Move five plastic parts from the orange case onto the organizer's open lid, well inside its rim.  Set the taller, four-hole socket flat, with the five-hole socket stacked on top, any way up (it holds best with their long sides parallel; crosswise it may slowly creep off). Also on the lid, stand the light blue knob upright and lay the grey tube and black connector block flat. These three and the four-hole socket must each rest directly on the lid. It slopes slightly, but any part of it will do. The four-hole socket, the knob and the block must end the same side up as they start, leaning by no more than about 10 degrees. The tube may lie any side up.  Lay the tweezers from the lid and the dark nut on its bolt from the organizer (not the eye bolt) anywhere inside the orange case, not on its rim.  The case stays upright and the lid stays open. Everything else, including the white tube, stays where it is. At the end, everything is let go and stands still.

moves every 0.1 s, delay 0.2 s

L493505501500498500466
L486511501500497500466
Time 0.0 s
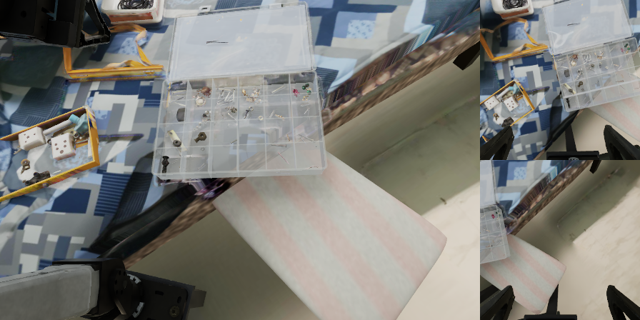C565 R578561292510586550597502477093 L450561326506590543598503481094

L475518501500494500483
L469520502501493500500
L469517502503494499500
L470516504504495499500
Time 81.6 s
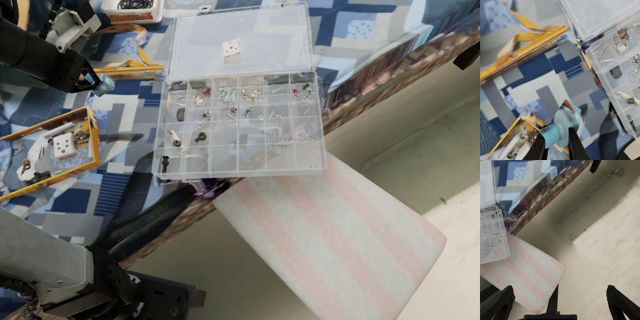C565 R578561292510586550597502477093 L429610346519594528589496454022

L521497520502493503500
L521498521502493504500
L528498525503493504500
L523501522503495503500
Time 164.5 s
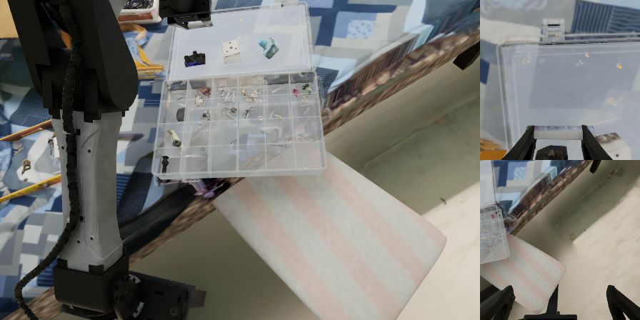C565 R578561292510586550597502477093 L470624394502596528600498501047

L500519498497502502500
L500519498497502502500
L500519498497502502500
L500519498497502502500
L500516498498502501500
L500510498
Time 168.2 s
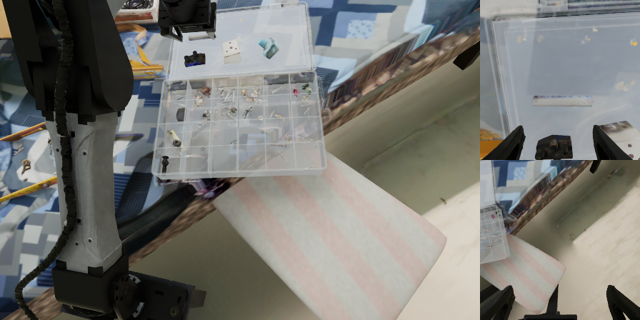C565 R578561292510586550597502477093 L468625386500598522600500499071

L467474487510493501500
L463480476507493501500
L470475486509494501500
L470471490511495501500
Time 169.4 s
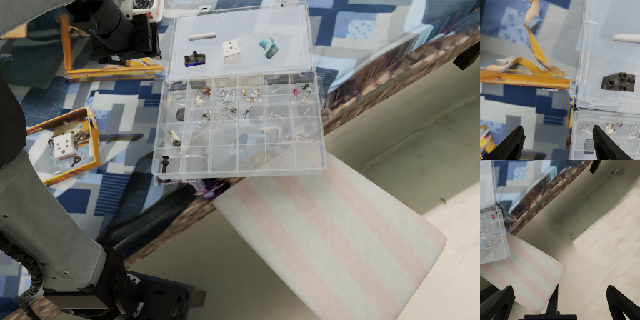C565 R578561292510586550597502477093 L442616365495595529599502512071

L474484483510498501500
L470486475509498501500
L474484484508498501500
L474483485509498501500
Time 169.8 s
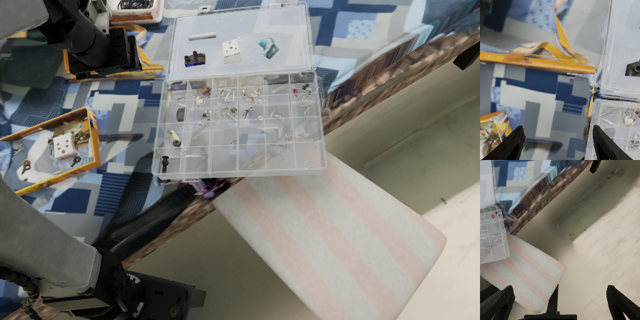C565 R578561292510586550597502477093 L433616357493595532599502516071

L474485483509499501500
L471488474508498501500
L466488473508497501500
L468489474509498502500
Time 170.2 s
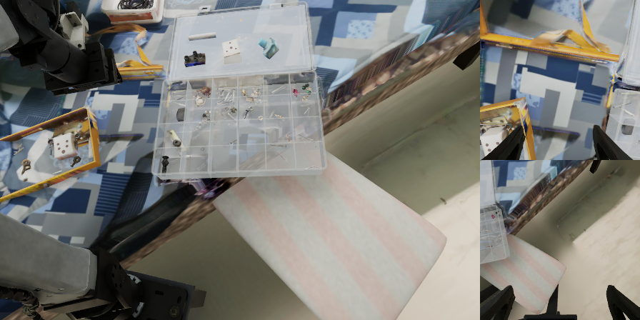C565 R578561292510586550597502477093 L424615350491594534598502520071

L474490479509500502500
L474494479508500502500
L473496479509499502500
L479496484508500502500
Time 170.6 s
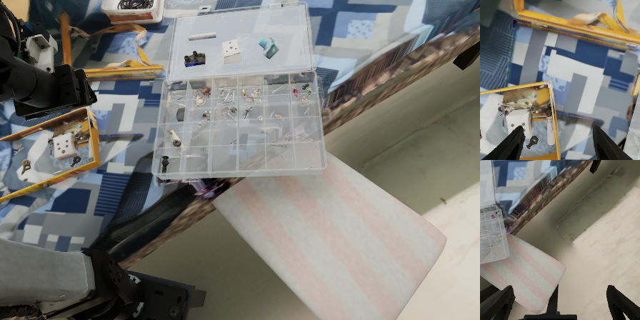C565 R578561292510586550597502477093 L414615341489593536597502525071

L480499485509499502500
L480500488510500503500
L485499491509500503500
L485500493509499503500
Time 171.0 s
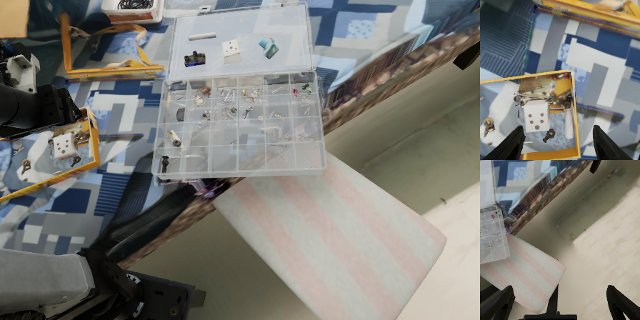C565 R578561292510586550597502477093 L406618333488592537596501527071

L488500497509499504500
L489501497509499503500
L490501498508498503500
L491500501509499503500
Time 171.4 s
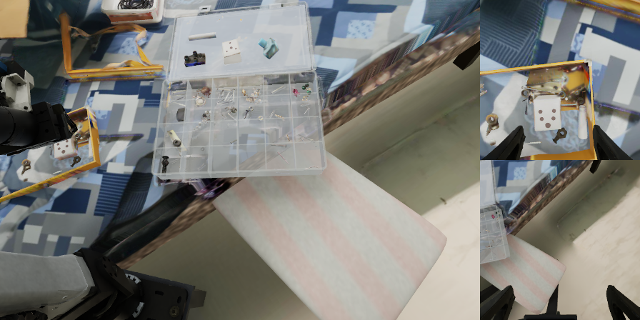C565 R578561292510586550597502477093 L402622329487591539596501529071

L493501502508499503500
L494500502507499503500
L495499503507499503500
L496501503506499502500
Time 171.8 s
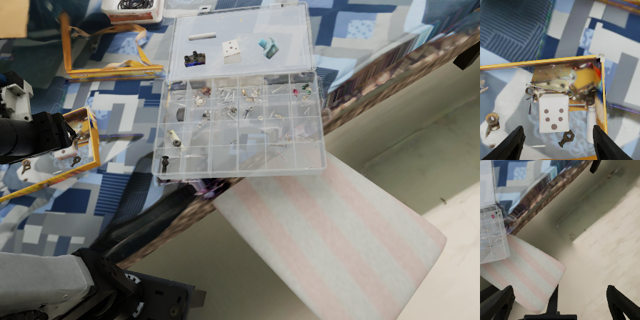C565 R578561292510586550597502477093 L400625328485590541595501531071

L496503502506498502500
L496502502505498501500
L497502501504498501500
L497502501504498501500
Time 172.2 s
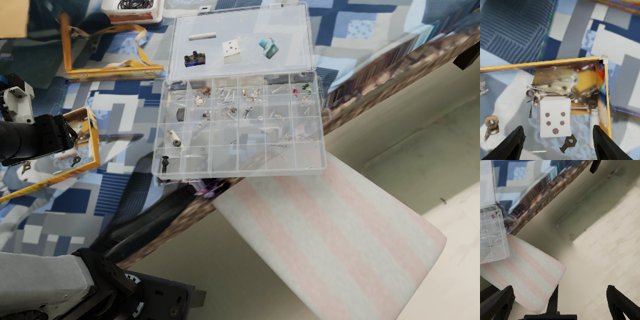C565 R578561292510586550597502477093 L400626328484589544595502531071

L498501500504498500500
L498501500504498500500
L497499501503498500500
L498499500503498500500
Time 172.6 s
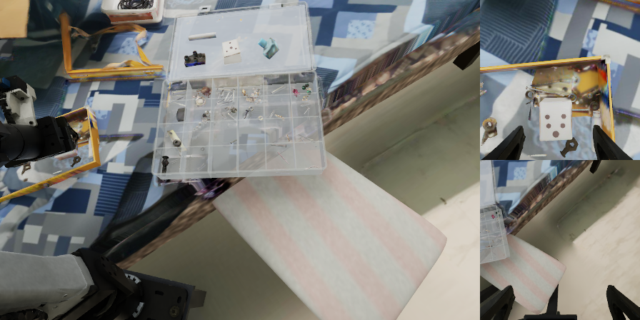C565 R578561292510586550597502477093 L400627328483588544595502531071

L498498500503498500500
L498498500503498500500
L498498500503498500500
L498498500503498500500
L498498500503498500500
L498498500503498500500
L498498500503499500500
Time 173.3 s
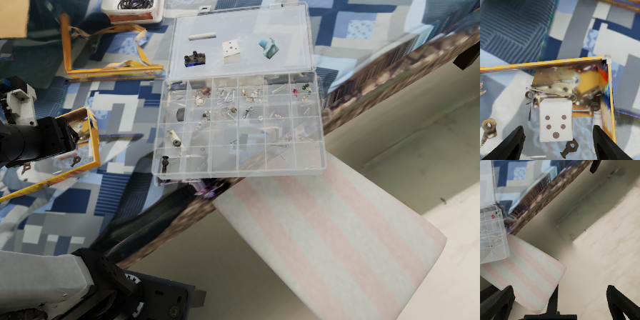C565 R578561292510586550597502477093 L400628328483588544595503531071

L499497500
L499496502
L500496502
L500496501
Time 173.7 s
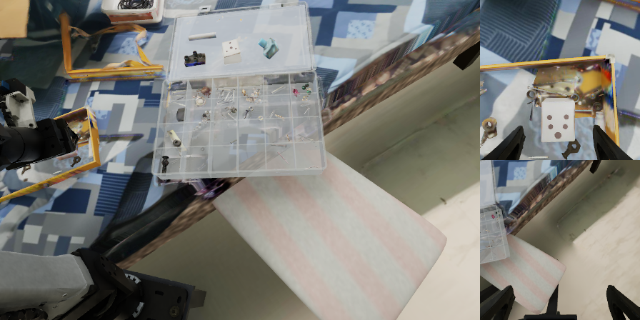C565 R578561292510586550597502477093 L399628328483588545595502533071

L500496501
L500496501
L500496501
L500496501
L500496501
L500496501
L500496501
L500497501
L500497501
L500497500
L500498500
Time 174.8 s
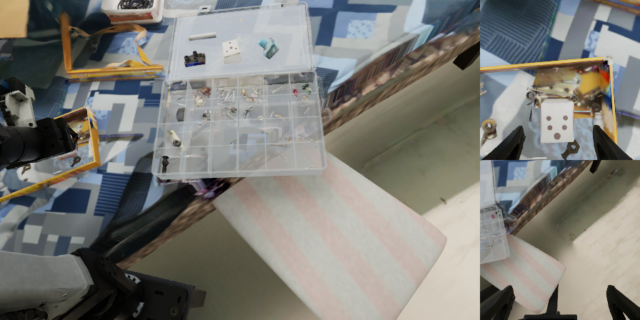C565 R578561292510586550597502477093 L399628328483587546595502532071

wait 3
L499502500501499500495
L499505501501499500495
L499505501500499500491
L499507502500499500491
L499510502500499500491
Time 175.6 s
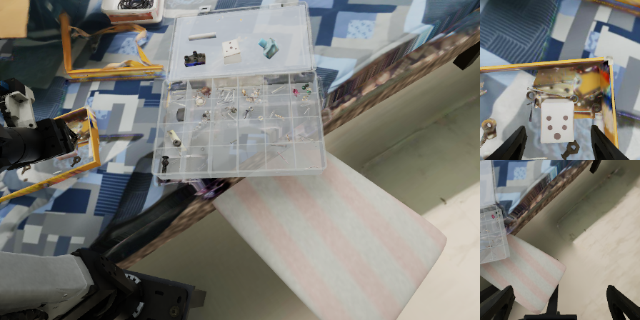C565 R578561292510586550597502477093 L399628328482587547594501533066

L499511501499500500491
L500514500498500499491
L500515500498500499493
L501515500
